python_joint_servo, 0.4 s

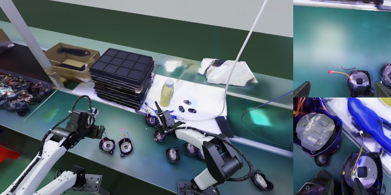R joints 32 93 51 -17 12 -2, 338 -135 45, 53 10 -84, 46 -87 19, 29. L joints -13 51 48 -51 -2 -2, 238 259 159, 58 -10 -81, -18 -98 0, 93. Camera -100 -23 844, 65 1 -76, 5 -100 3
right.servo_j([0.564, 1.617, 0.892, -0.302, 0.201, -0.029])
right.gripper.move(0.029)
left.servo_j([-0.226, 0.883, 0.831, -0.888, -0.029, -0.035])
left.gripper.move(0.093)

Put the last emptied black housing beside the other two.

right.servo_j([0.568, 1.651, 0.906, -0.276, 0.203, -0.025])
right.gripper.move(0.028)
left.gripper.move(0.094)
